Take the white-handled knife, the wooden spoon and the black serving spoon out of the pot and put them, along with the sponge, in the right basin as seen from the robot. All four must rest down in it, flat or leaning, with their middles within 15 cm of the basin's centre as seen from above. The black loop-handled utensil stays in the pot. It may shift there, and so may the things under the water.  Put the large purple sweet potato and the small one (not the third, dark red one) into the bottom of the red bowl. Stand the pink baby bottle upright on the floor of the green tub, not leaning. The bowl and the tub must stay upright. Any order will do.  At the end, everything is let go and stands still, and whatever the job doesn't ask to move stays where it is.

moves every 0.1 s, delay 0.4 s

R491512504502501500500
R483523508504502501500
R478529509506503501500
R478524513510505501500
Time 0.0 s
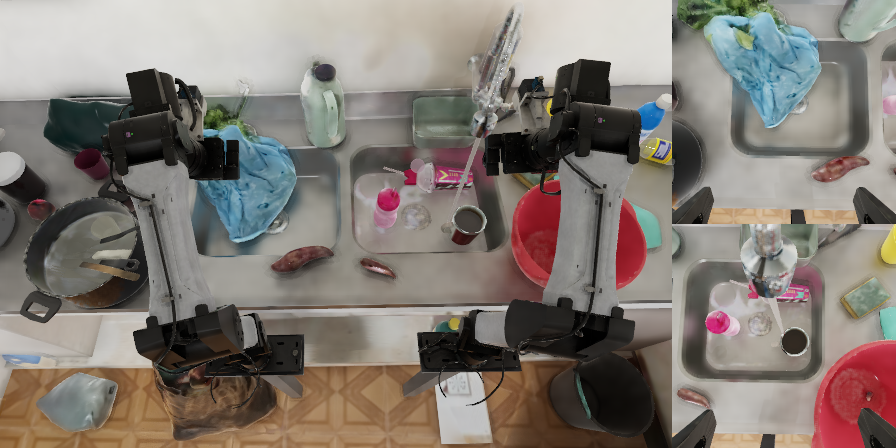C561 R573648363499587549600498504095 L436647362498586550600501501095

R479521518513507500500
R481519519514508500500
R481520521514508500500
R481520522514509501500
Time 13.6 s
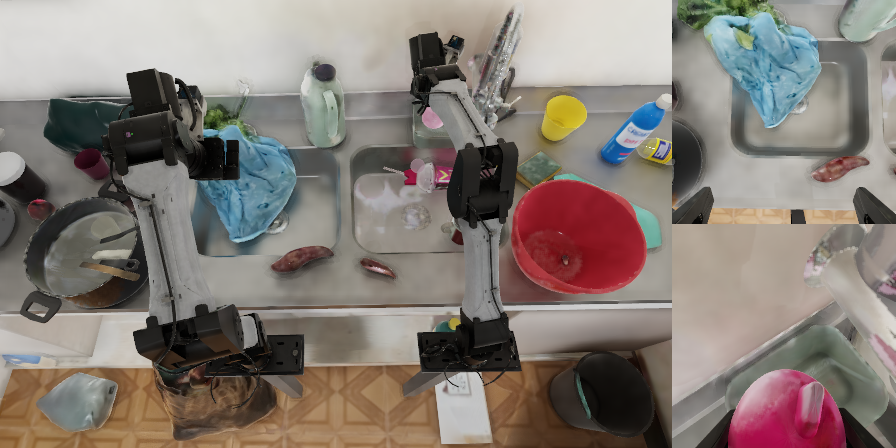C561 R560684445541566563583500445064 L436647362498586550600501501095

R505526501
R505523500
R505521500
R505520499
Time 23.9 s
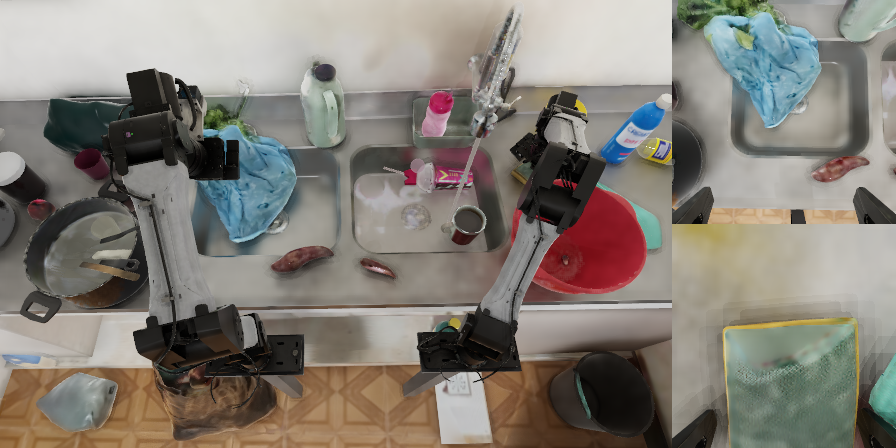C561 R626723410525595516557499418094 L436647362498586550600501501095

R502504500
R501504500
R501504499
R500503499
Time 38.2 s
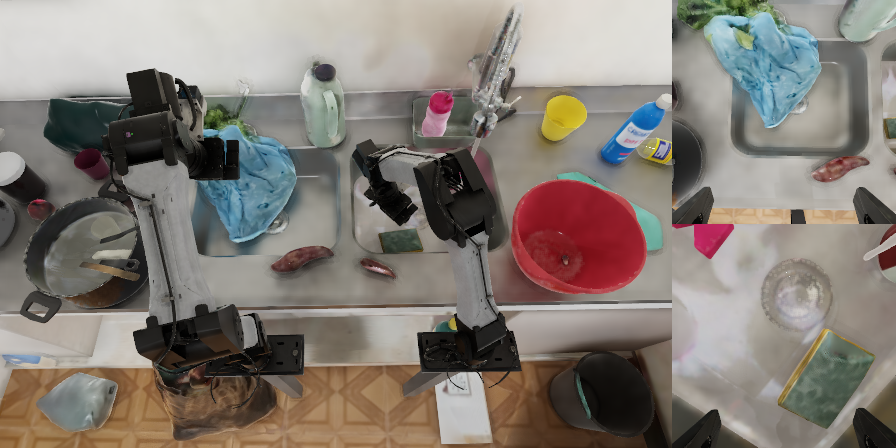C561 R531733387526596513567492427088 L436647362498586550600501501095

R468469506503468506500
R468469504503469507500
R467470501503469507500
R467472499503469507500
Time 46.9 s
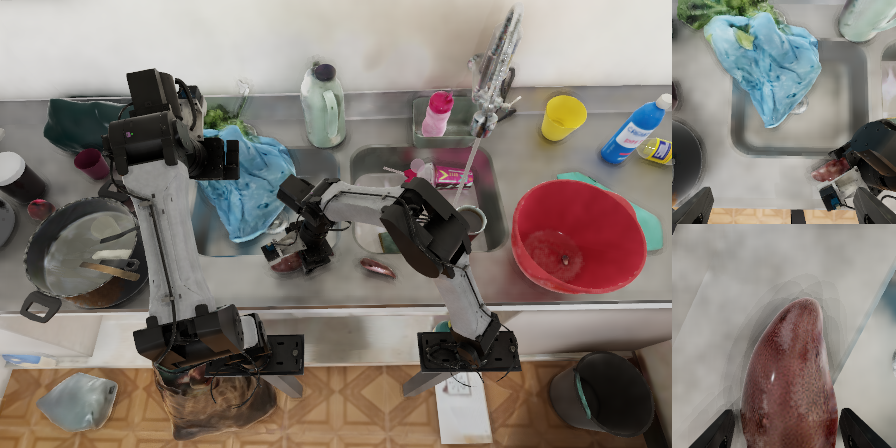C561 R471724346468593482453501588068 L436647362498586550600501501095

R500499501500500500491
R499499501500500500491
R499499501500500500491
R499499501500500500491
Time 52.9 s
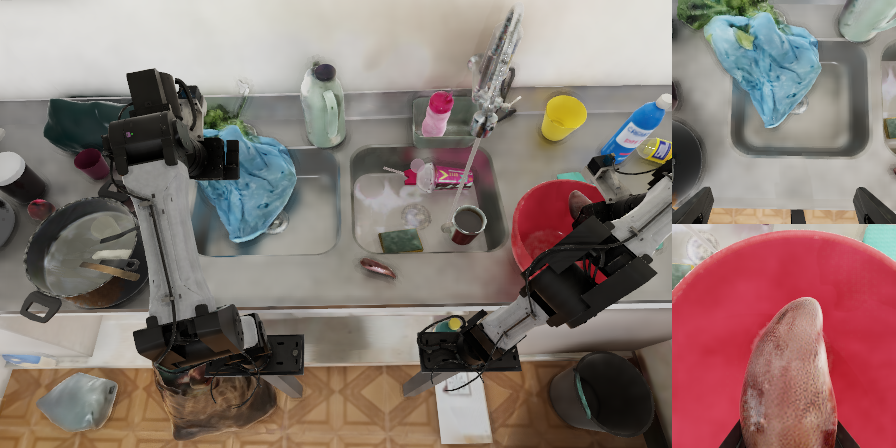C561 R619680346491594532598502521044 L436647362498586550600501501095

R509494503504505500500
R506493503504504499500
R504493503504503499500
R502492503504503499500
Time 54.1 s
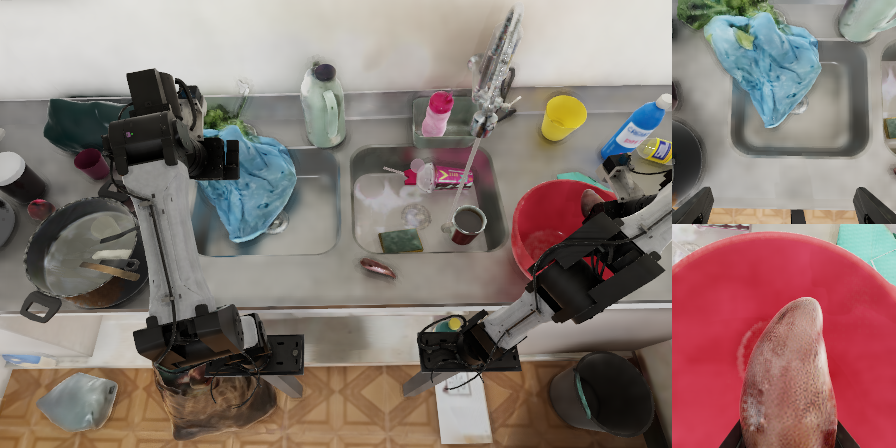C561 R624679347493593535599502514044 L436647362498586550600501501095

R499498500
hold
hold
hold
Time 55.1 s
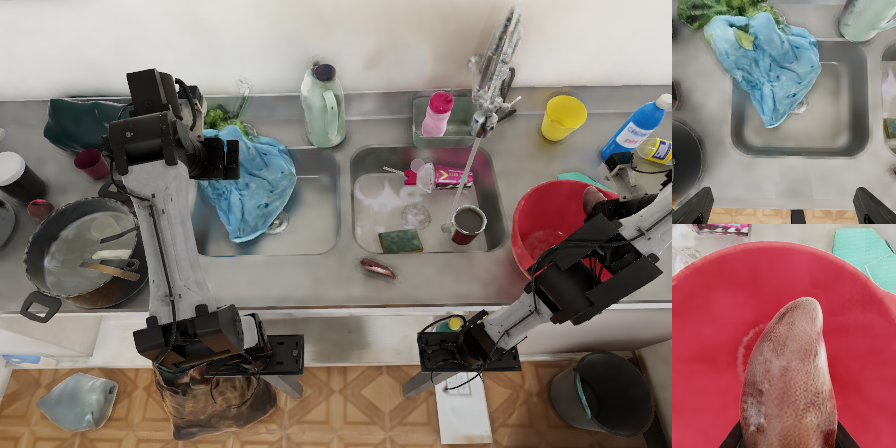C561 R624678347495593537599501513044 L436647362498586550600501501095

R506542501
R506544501
R506547501500501499500
R506547501
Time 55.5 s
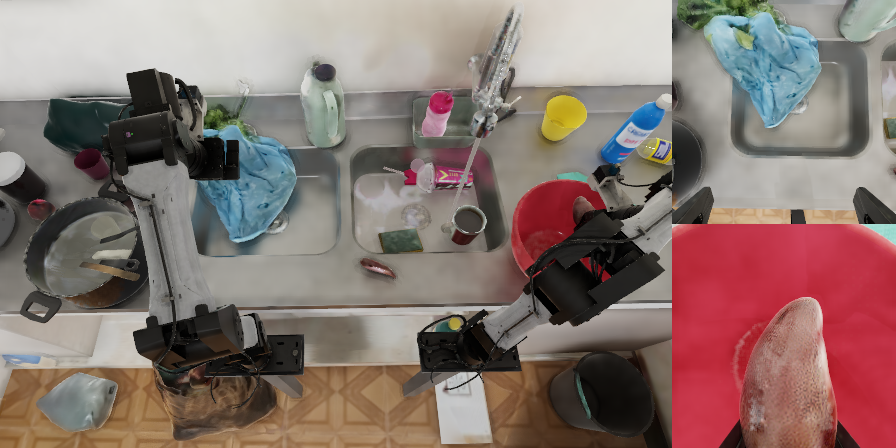C561 R623689347493593536599502513044 L436647362498586550600501501095

R505546500
R505540500
R504536500
R502532499
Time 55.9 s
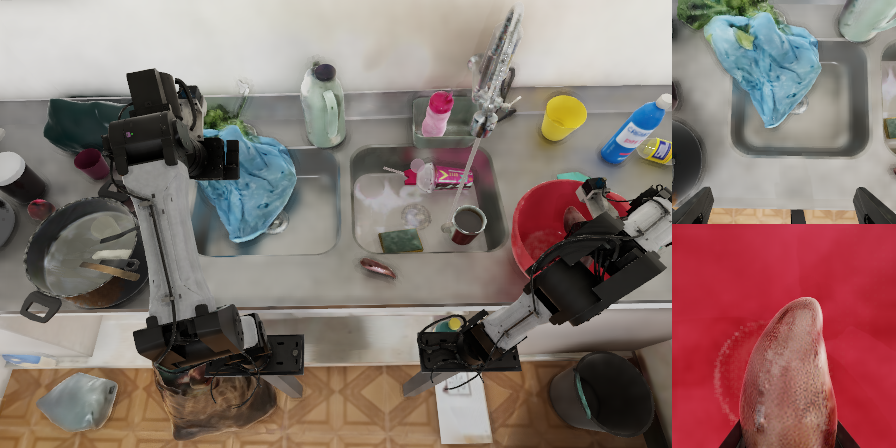C561 R624700347495593537599500513044 L436647362498586550600501501095

R500527498
R499525497498500502500
R498523496498500503500
R497524496497500503500
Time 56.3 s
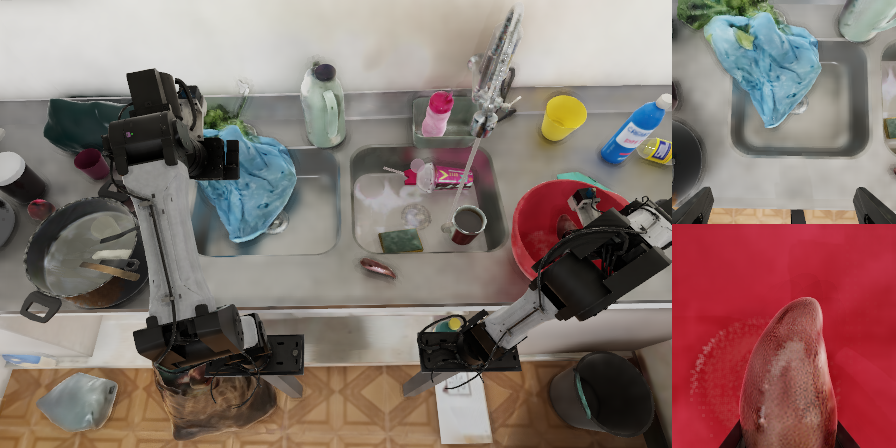C561 R625709348496593538599499513044 L436647362498586550600501501095

R495525495497500504500
R494525495497500504500
R494524494497500504500
R494521494497500504500
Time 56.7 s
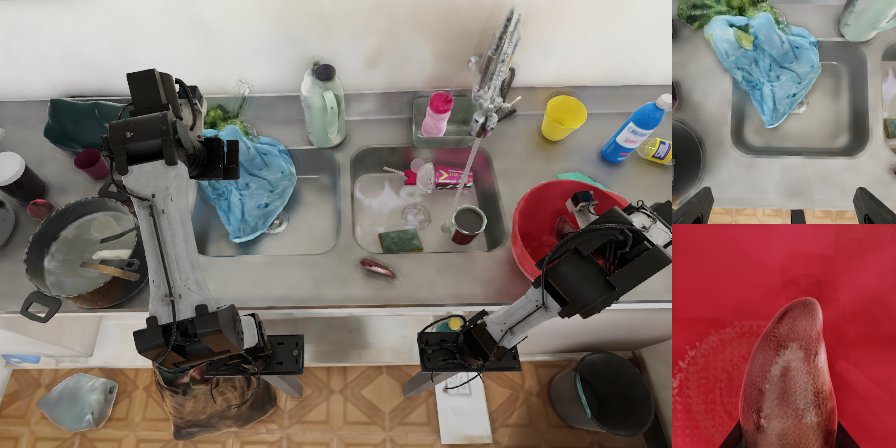C561 R626712348498592539599497513044 L436647362498586550600501501095

R494518495497500504500
R494517495497500503500
R494516494497500504500
R493516494497500504500
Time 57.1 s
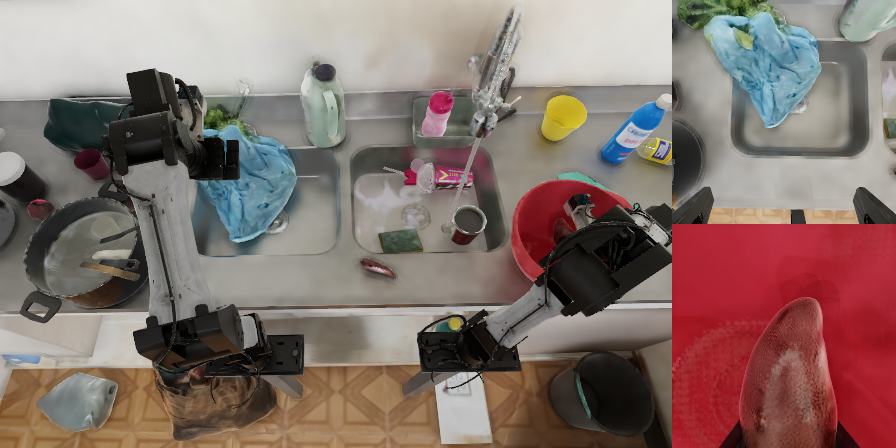C561 R626715348497592539599497513044 L436647362498586550600501501095

R493516494497500504500
R494514494497500504500
R496509496498500502500
R500503498
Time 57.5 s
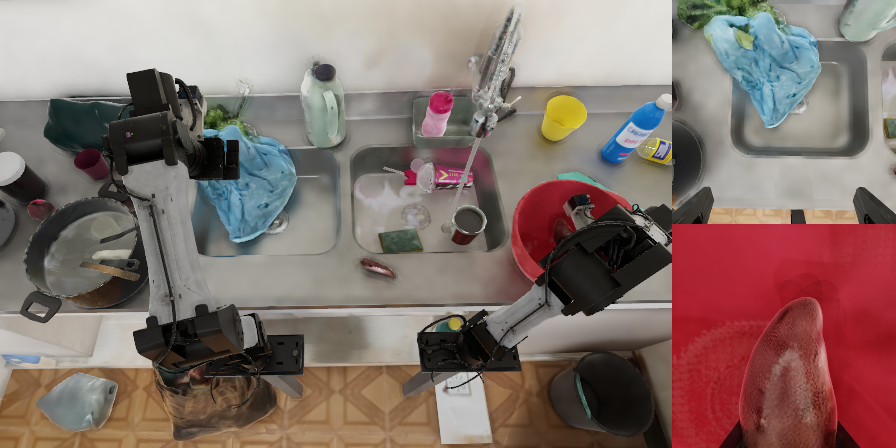C561 R626716349498592539599497513044 L436647362498586550600501501095

hold
hold
hold
R500499499500500500516
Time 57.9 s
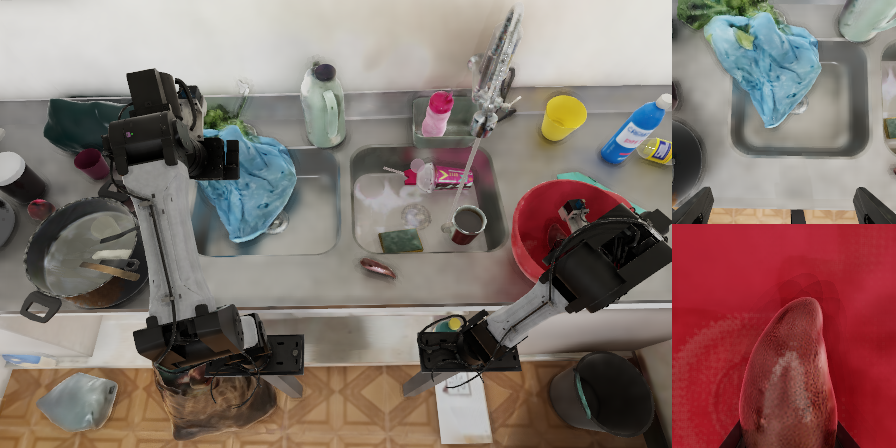C561 R625719347494593537599501513044 L436647362498586550600501501095

R500499499499500500516
R500499499499500500511
hold
hold
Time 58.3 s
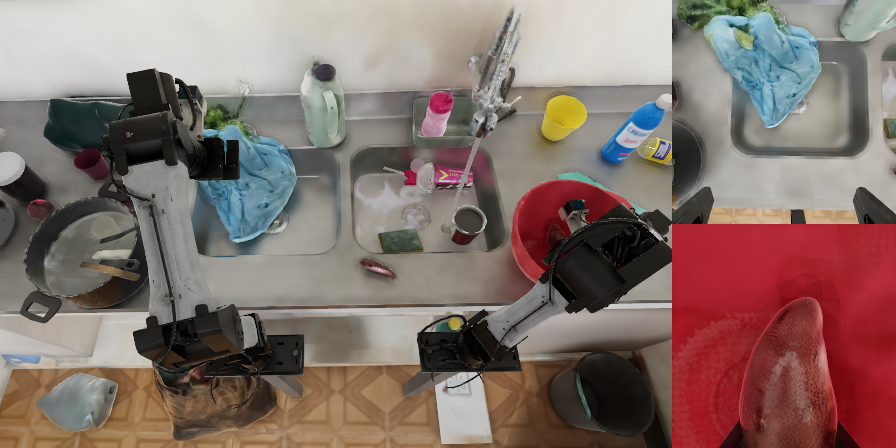C561 R625720347494593537599501513047 L436647362498586550600501501095

hold
R501479499
R501458498
R494440498501497499500
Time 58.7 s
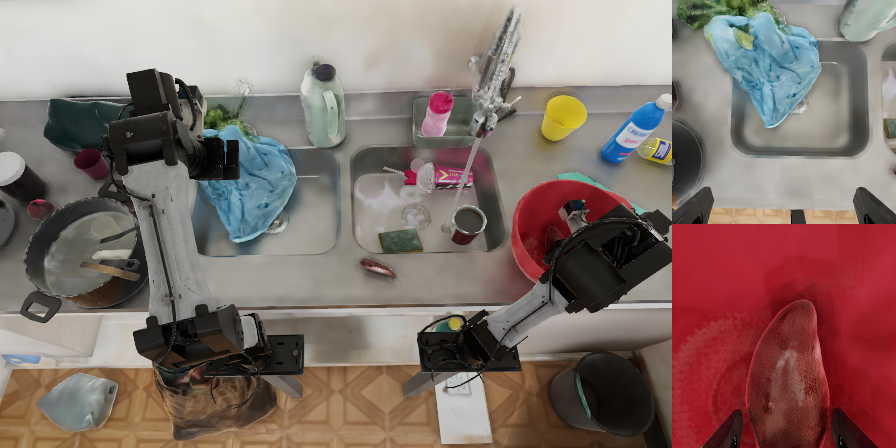C561 R625720347494593537599501513059 L436647362498586550600501501095

R485431496501494499500
R467437494500490501500
R455445493499486504500
R444454493498483505500
R439456495499481505500
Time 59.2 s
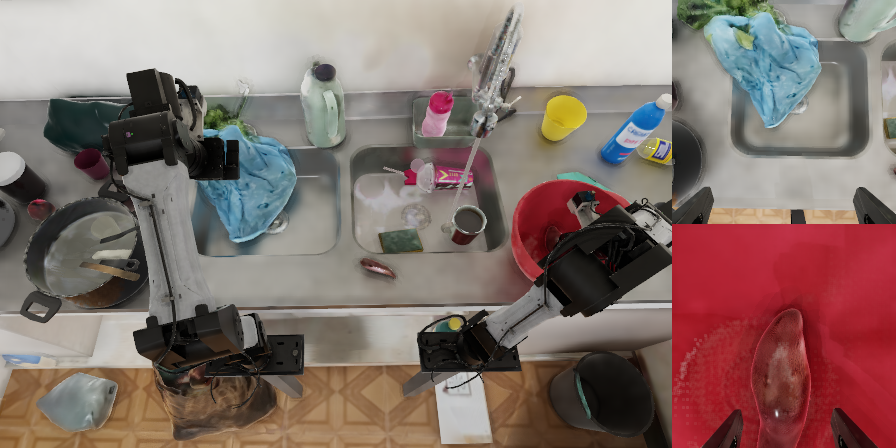C561 R626708348496593537599499513059 L436647362498586550600501501095

R440464496500482505500
R443470496501483504500
R449478496501486504500
R450485497502487503500
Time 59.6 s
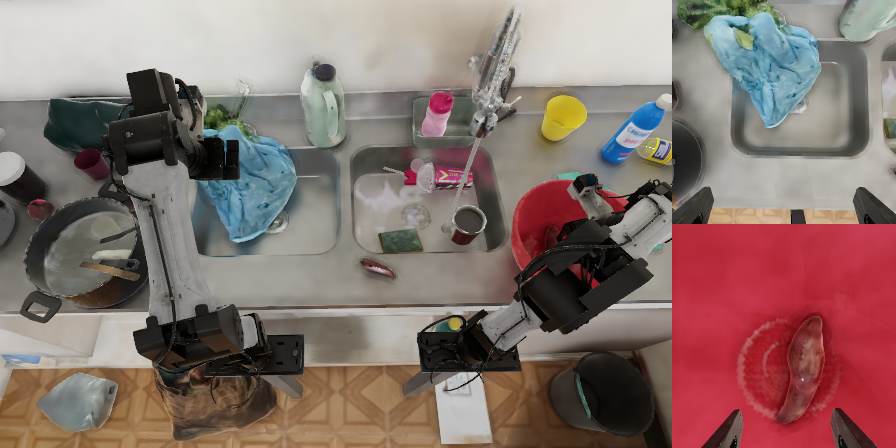C561 R616691346493593536597498525059 L436647362498586550600501501095

R449490497502488503500
R449495496501489503500
R449500496501490504500
R450505496501491504500
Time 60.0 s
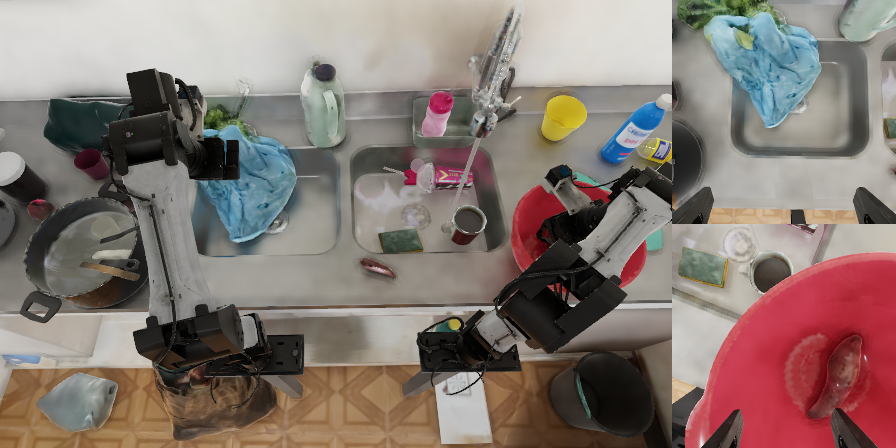C561 R601682344486593534592499540059 L436647362498586550600501501095

R453507496500492504500
R454509497500492503500
R455510499500492503500
R458512499500493502500
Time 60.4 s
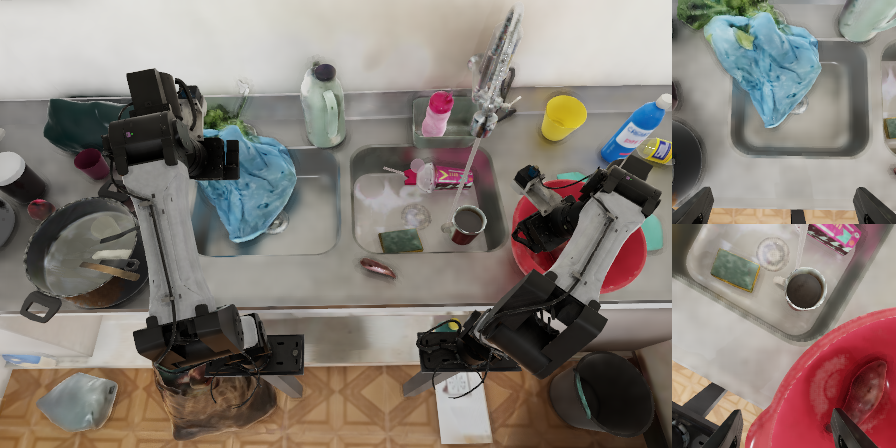C561 R584681343481593532584498554059 L436647362498586550600501501095

R461512500501494501500
R462514501501494500500
R464514501501495500500
R464515502501495500500
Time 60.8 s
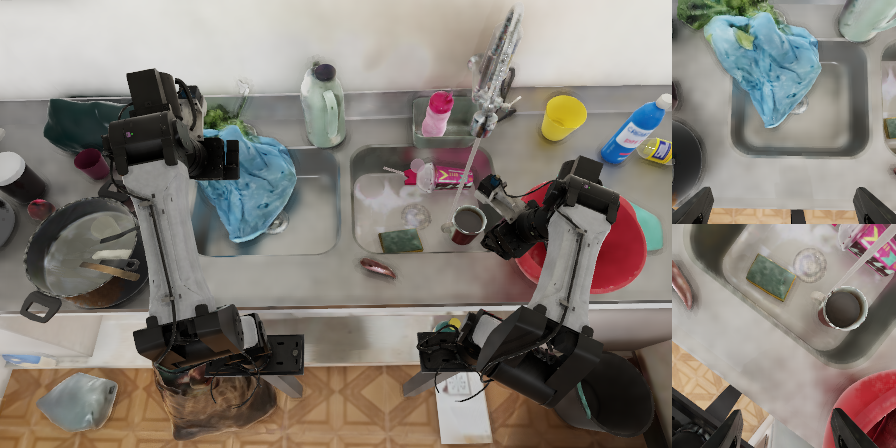C561 R571683341476593529577500564059 L436647362498586550600501501095

R464516503501495499500
R466516504501495499500
R465516505502495499500
R465516506502496500500
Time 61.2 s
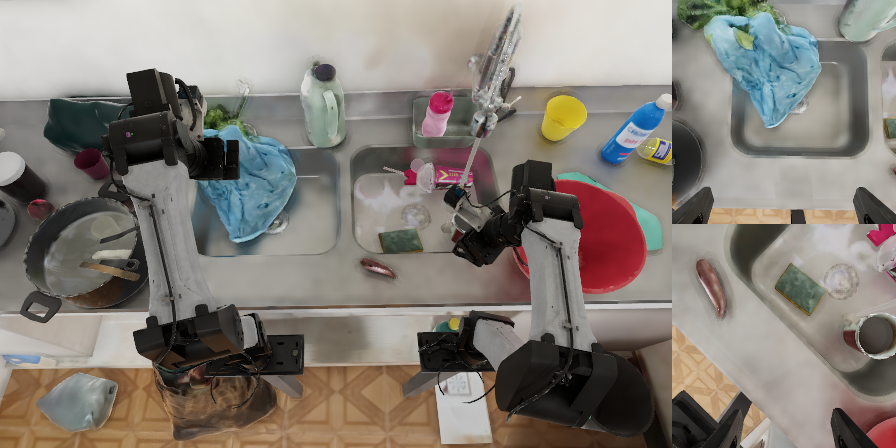C561 R557688340472593525568501573059 L436647362498586550600501501095

R465516507502496500500
R464517507502496500500
R464517508502496500500
R466516508502496500500
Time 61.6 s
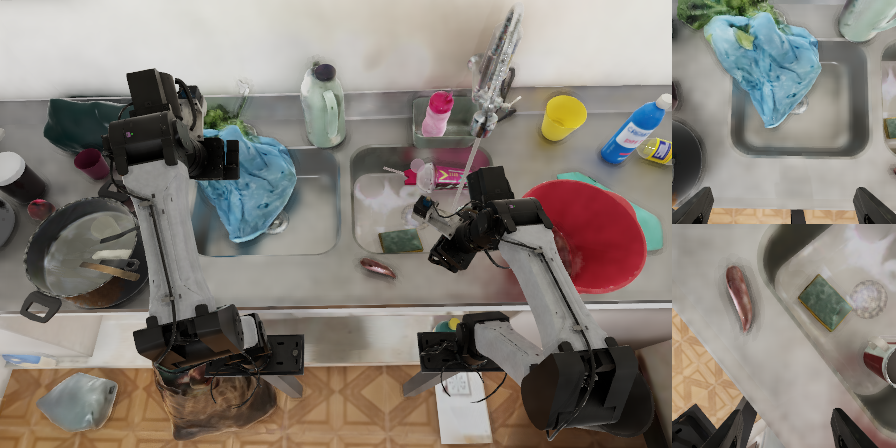C561 R545693338470593520559501581059 L436647362498586550600501501095

R476511509503498501500
R479509508503499501500
R481507507503499501500
R481508505502498501500
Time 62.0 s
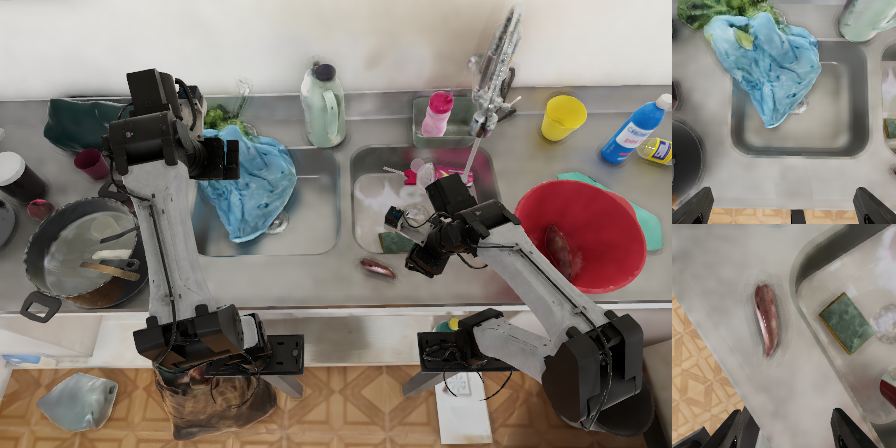C561 R533699337469594516550502587059 L436647362498586550600501501095

R484508505502498501500
R487506504
R488506504502499500500
R488506503
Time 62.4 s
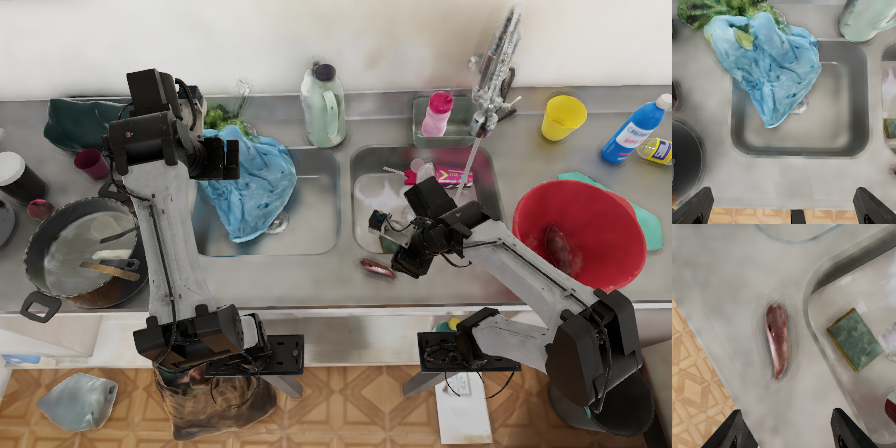C561 R526701338468594515546501589059 L436647362498586550600501501095

R489506503501499500500
R489505503
R491504504502499501500
R493502503
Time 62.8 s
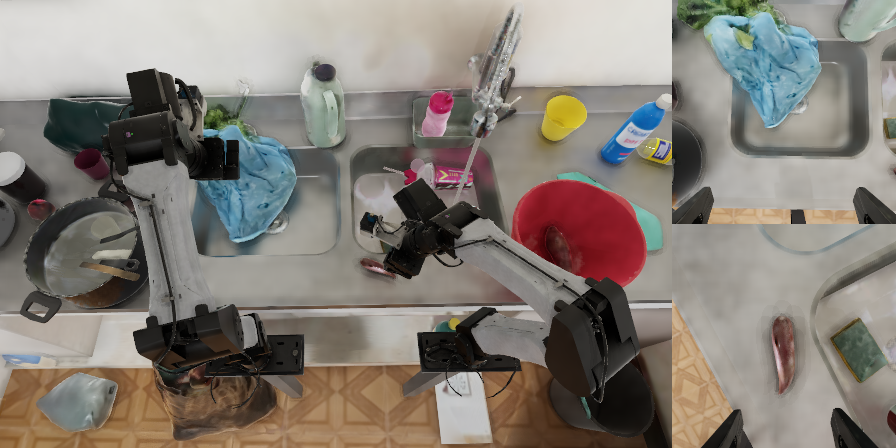C561 R522703338468594514543501590059 L436647362498586550600501501095

R495501503
R496502502
R497502502
R497502502
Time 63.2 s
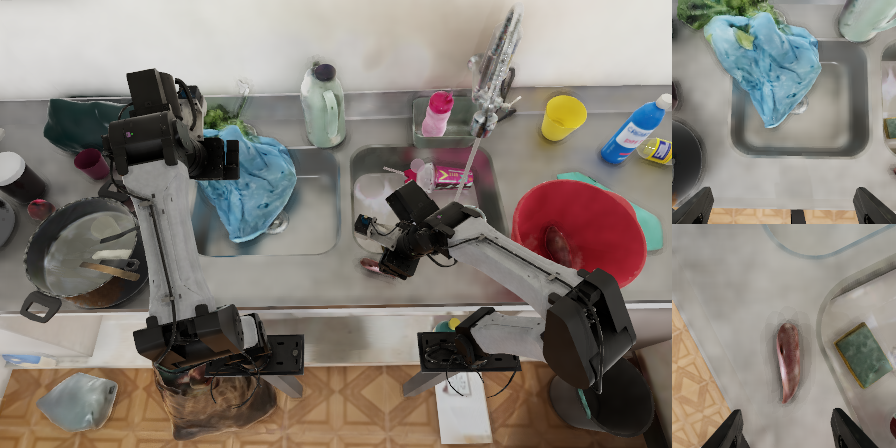C561 R521704338468594514542501591059 L436647362498586550600501501095

R498502502
R499502501
hold
hold
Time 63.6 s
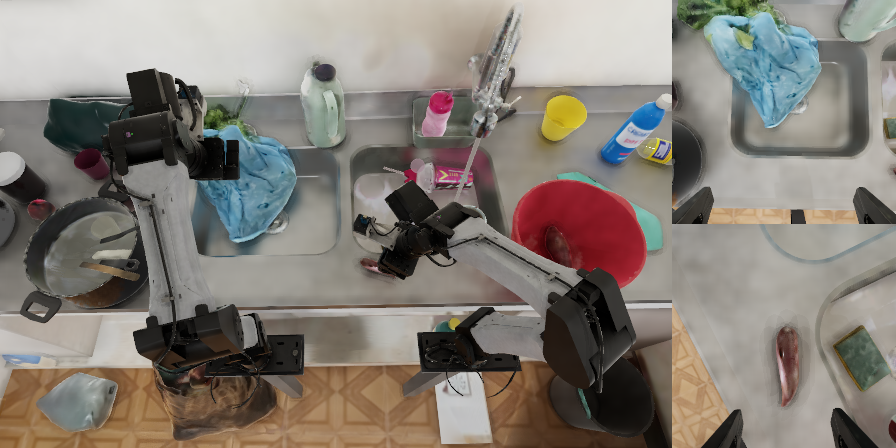C561 R520704339467593515541500591059 L436647362498586550600501501095

hold
hold
R497515501500499500495
R495527502500499500495
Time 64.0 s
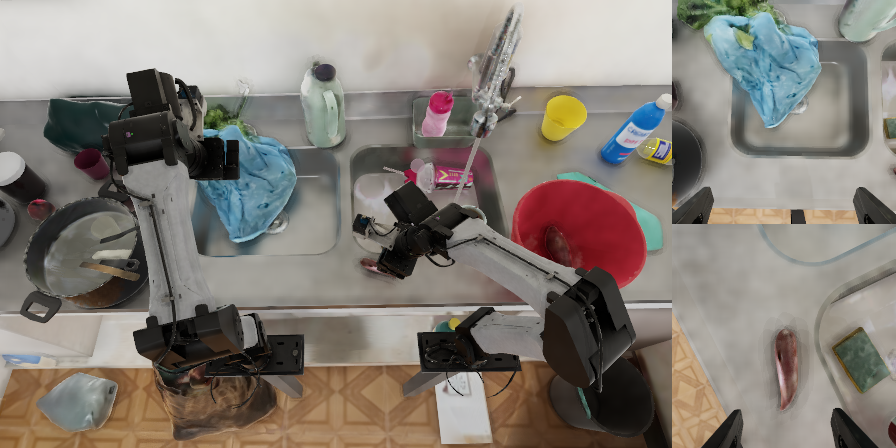C561 R520705339467593515542500591059 L436647362498586550600501501095

R495530502500498500492
R494525506501499501495
R491517510503499502500
R491515510504498503500
R492514508503498502500
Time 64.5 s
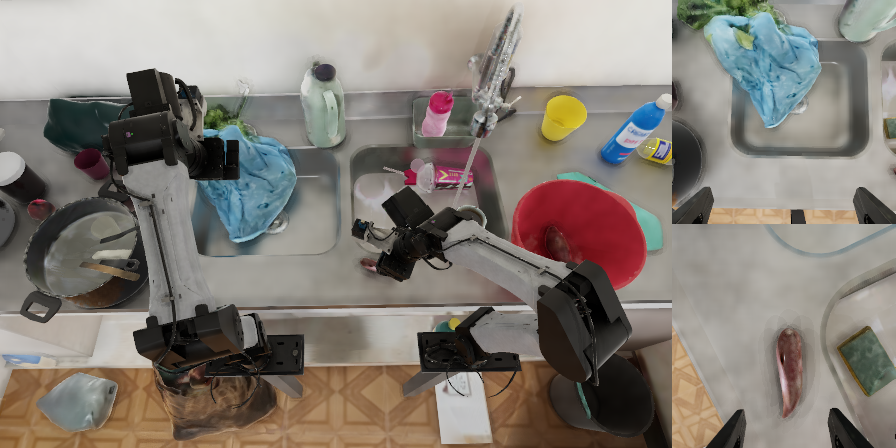C561 R520711338468594513541501591054 L436647362498586550600501501095

R494508506503498502500
R494505506502498502500
R495505505502498502500
R496507503
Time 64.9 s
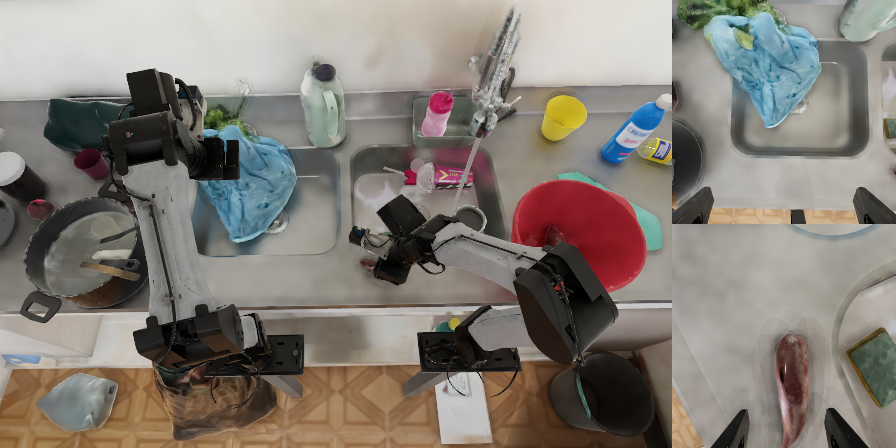C561 R518718339469594513540501591051 L436647362498586550600501501095

R497509501
R497508502
R496506502
R497503502
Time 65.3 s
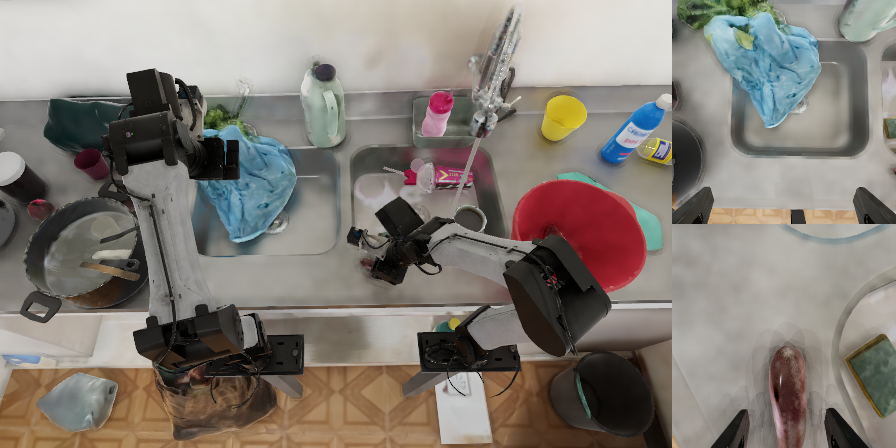C561 R517721340468594514540501592051 L436647362498586550600501501095

R497501501
R498500501
hold
hold
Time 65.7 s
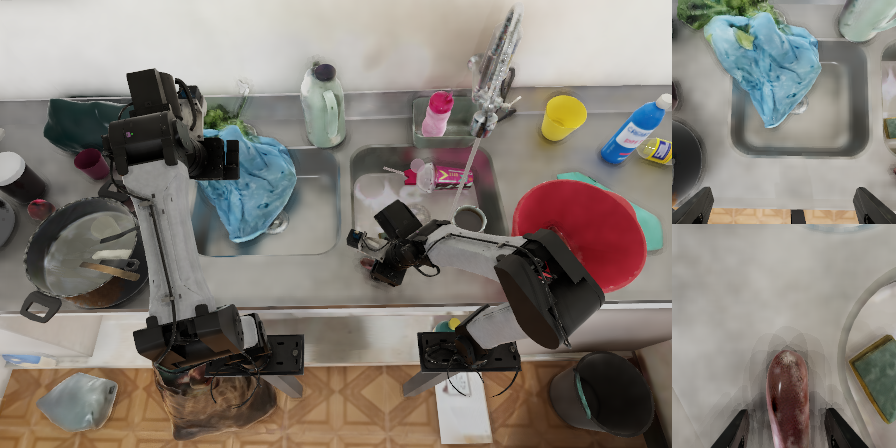C561 R517724340468594514540501592051 L436647362498586550600501501095

hold
hold
R499500499500498500495
R499500499500499500495
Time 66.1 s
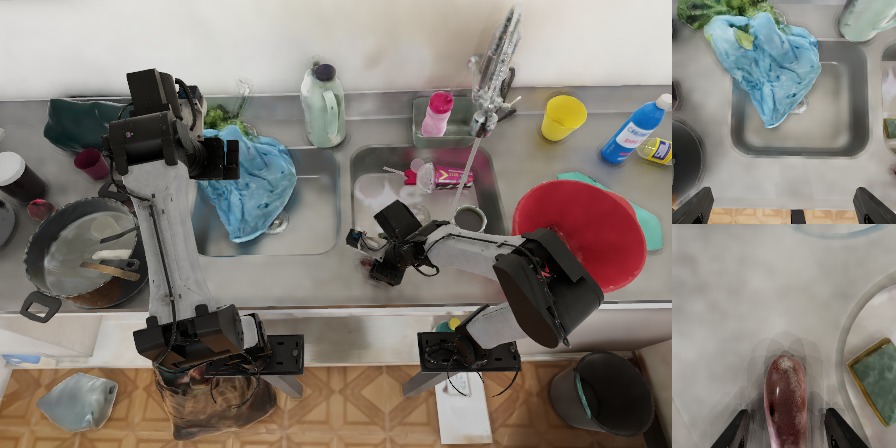C561 R517724341467593514540500592051 L436647362498586550600501501095

R499499499500499500491
R499499499500500500491
R499499499499500500491
R499499499500500500491
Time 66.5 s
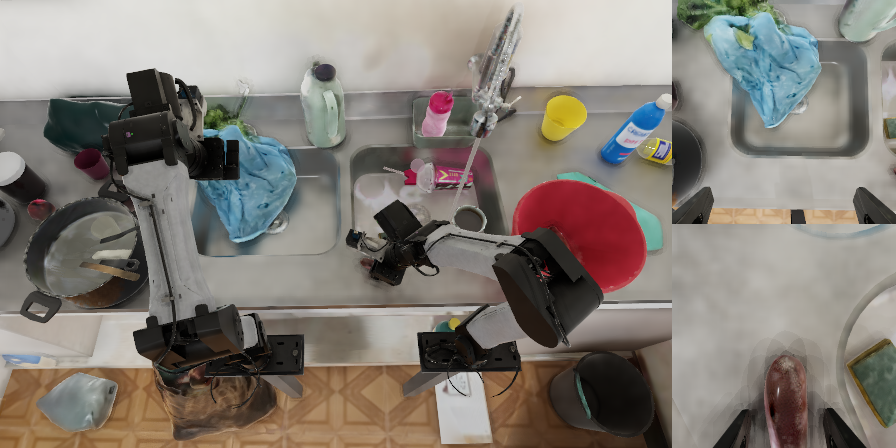C561 R517724341467593514539500592048 L436647362498586550600501501095

R500499500500500500491
R500499500500500500491
R500499500500500500491
R500499500500500500491
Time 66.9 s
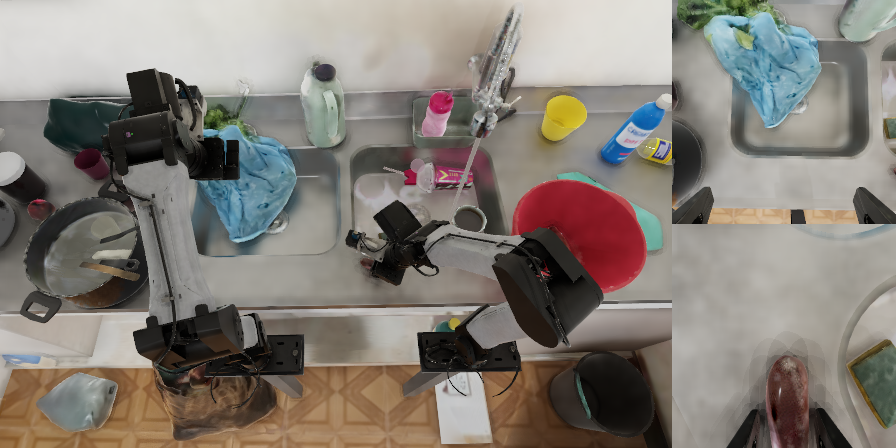C561 R516724341467593514538500592034 L436647362498586550600501501095

R500499500500500500491
R500499500500500500495
R500499500500500500495
R508481499500504500495
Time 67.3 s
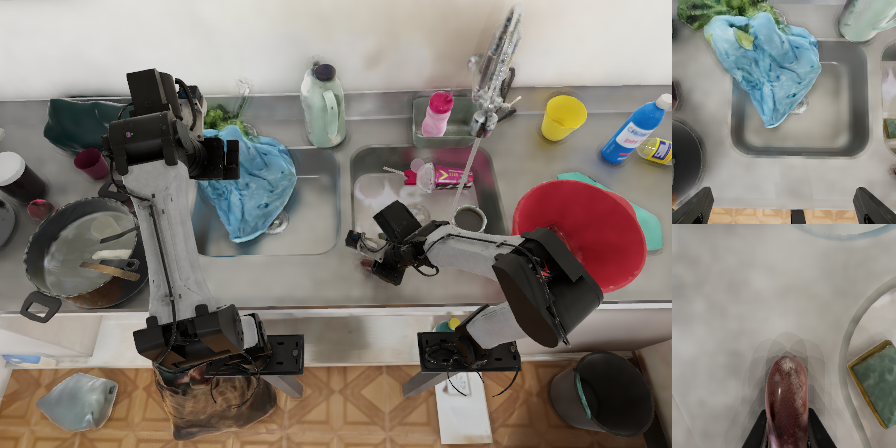C561 R516724341467593514538500592024 L436647362498586550600501501095

R515462499500507500506
R528449501500513500500
R537446505501519501500
R549456502498522499500
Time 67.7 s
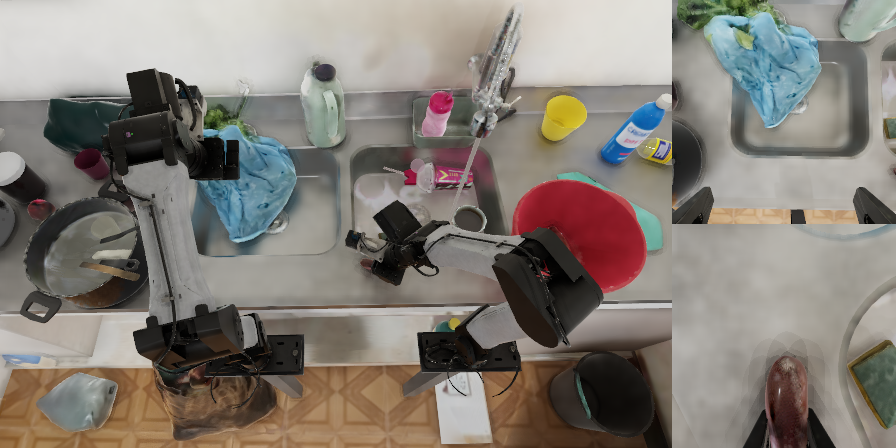C561 R517724340467593514538500592023 L436647362498586550600501501095

R556466497495523497500
R553472496495520497500
R547474497496517498500
R539478497497513498500
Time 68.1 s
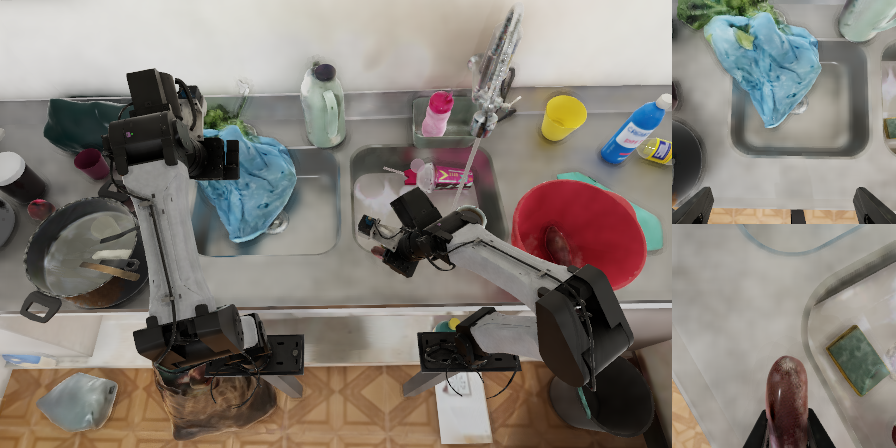C561 R524709342467592521549498587023 L436647362498586550600501501095

R537478498498511499500
R537476499499511499500
R535476500500510500500
R535475501500510500500
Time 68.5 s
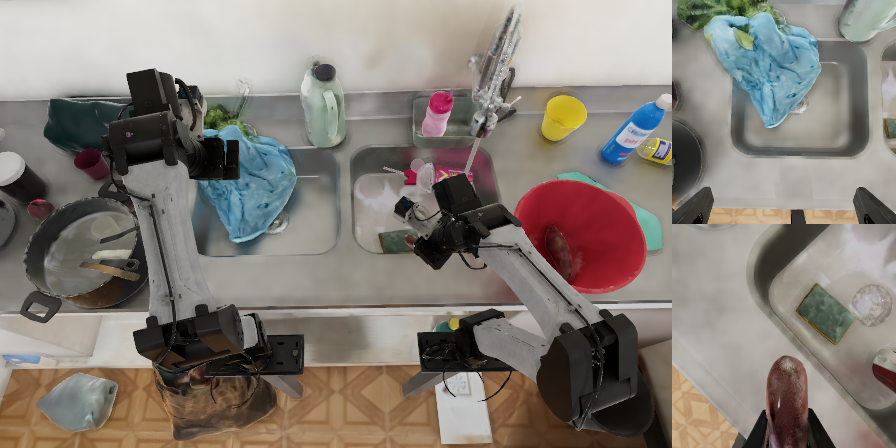C561 R540700343474593525568500573023 L436647362498586550600501501095

R536476500500510500500
R535478501500510500500
R535480501500509500500
R536481501499510500500
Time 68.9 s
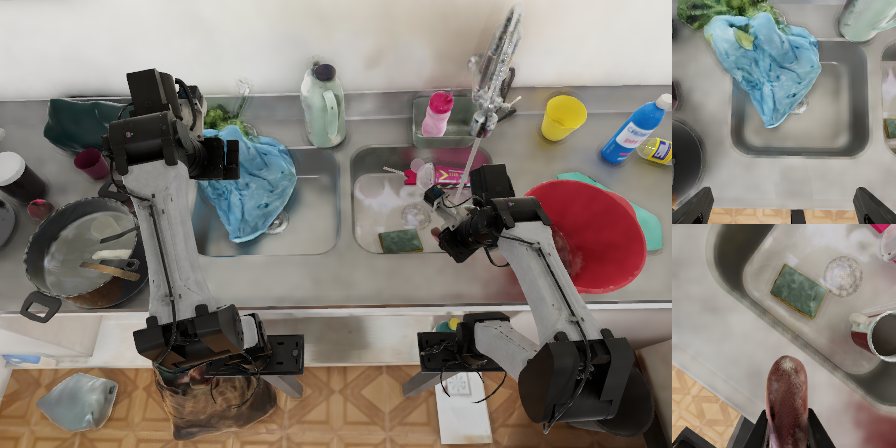C561 R553694343479594526579500562023 L436647362498586550600501501095

R535482501500509500500
R536482502500510500500
R538483502501510500500
R537484502501510500500
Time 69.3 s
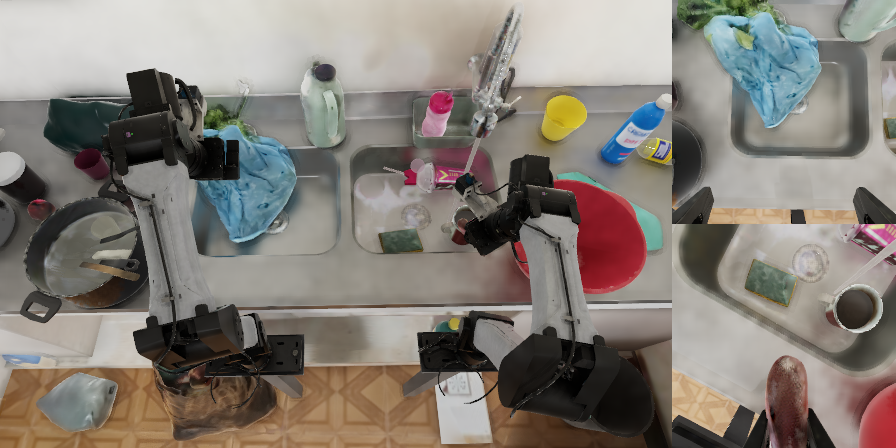C561 R565688344483594529587500550023 L436647362498586550600501501095

R538486502501510500500
R539487503501510501500
R538488503502510501500
R540491504502511500500
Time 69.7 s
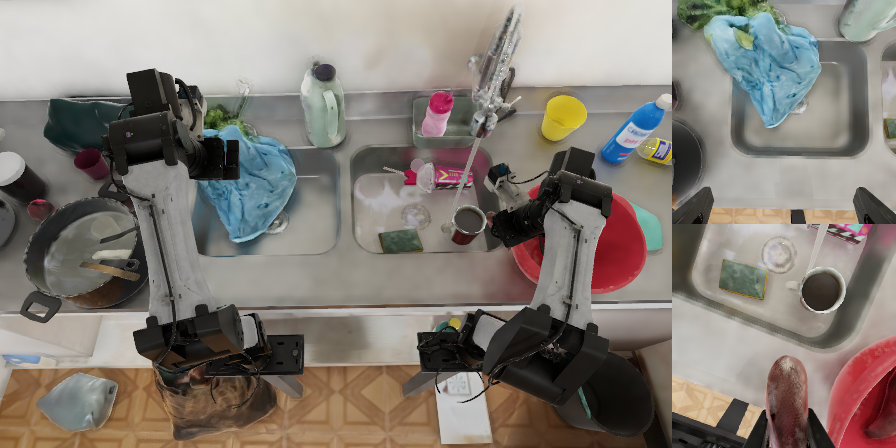C561 R578683345488595530593500537023 L436647362498586550600501501095

R539493503503510500500
R537495504503510500500
R528495504503507500500
R524495506503505499500
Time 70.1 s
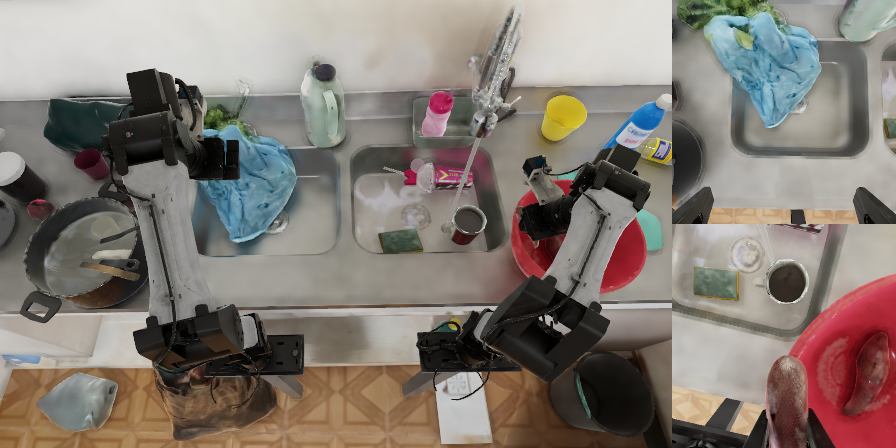C561 R590680346492595531597501524023 L436647362498586550600501501095

R522494506504505499500
R523495506504505498500
R521495505503505498500
R519495505503504498500
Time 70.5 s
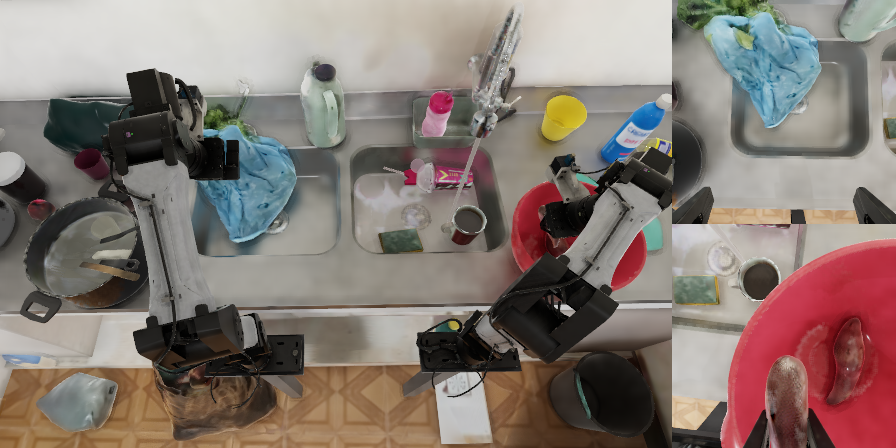C561 R600680346494595532599502513023 L436647362498586550600501501095

R518495505503504498500
R517496504503504499500
R516496504503504499500
R516495504503504499500
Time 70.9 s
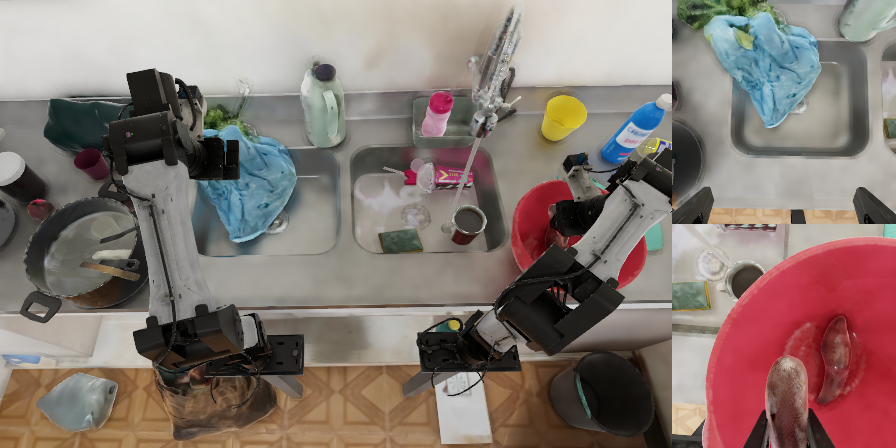C561 R605679347495594533600502509023 L436647362498586550600501501095

R514495504503503499500
R511495504503503499500
R508496504503502499500
R507496503502502499500
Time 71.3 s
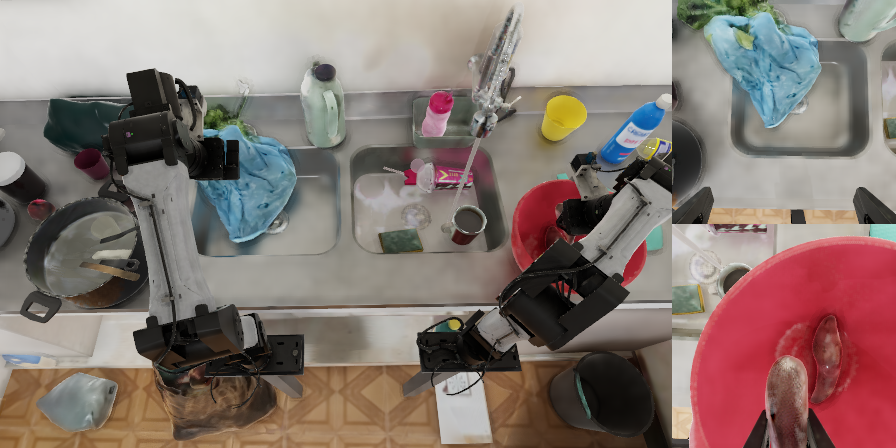C561 R608679347496594534600502506023 L436647362498586550600501501095

R507496503502502499500
R507496503502502499500
R506497503
R504498502
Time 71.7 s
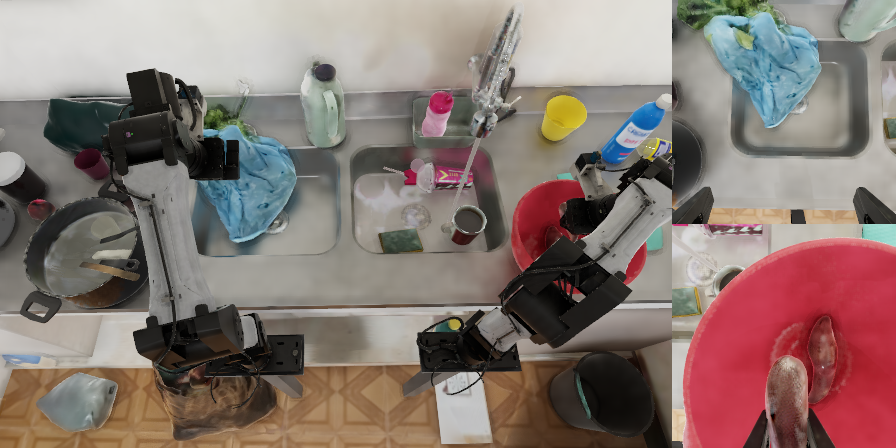C561 R610679347497594534600502505023 L436647362498586550600501501095

R502499501
hold
hold
hold
